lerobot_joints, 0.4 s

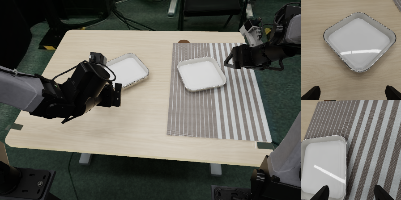R joints -11 107 66 -21 -30 -16, 431 -301 70, 48 43 -76, 30 -90 -32, 64. L joints -50 88 31 11 -35 -31, 296 114 69, 80 -7 -59, -9 -100 -1, 92. Camera -127 -99 567, 61 11 -79, 11 -99 -5
{"right_j1.pos": -11.0, "right_j2.pos": 107.0, "right_j3.pos": 65.7, "right_j4.pos": -20.9, "right_j5.pos": -30.1, "right_j6.pos": -16.0, "right_grip.pos": 70, "left_j1.pos": -50.3, "left_j2.pos": 87.7, "left_j3.pos": 31.0, "left_j4.pos": 10.7, "left_j5.pos": -34.6, "left_j6.pos": -30.9, "left_grip.pos": 100}

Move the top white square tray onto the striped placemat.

{"right_j1.pos": -10.9, "right_j2.pos": 104.8, "right_j3.pos": 67.3, "right_j4.pos": -25.1, "right_j5.pos": -30.5, "right_j6.pos": -16.8, "right_grip.pos": 71, "left_j1.pos": -50.3, "left_j2.pos": 87.7, "left_j3.pos": 31.0, "left_j4.pos": 10.7, "left_j5.pos": -34.6, "left_j6.pos": -30.9, "left_grip.pos": 100}
